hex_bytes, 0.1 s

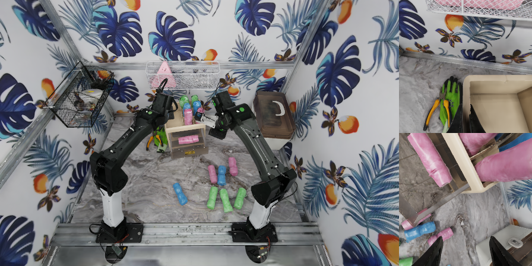R 70 591 496, -21 86 47, 34 -39 86, 59. L -190 612 635, -16 57 81, 98 1 19, 8. Camera 886, 0 78 62, 100 0 0

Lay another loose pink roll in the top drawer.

7828108137EB7D58715E1800800800800800800FFF
